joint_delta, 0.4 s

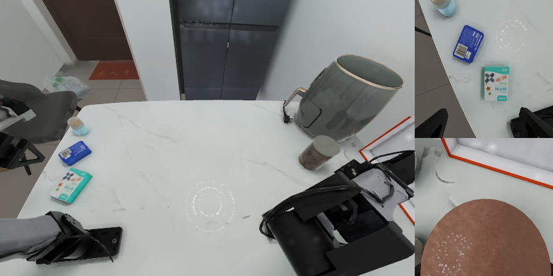R joints -72 43 18 -23 -1 -2, 82 -533 79, 23 -63 -74, -94 -35 1, 91. L joints 42 74 69 -76 16 62, 201 434 180, 28 -11 -95, -35 -94 1, 86. Camera -65 -4 568, 59 -9 -80, -9 -99 4

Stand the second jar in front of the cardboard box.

R499519504539497501501 L500500500500500500501
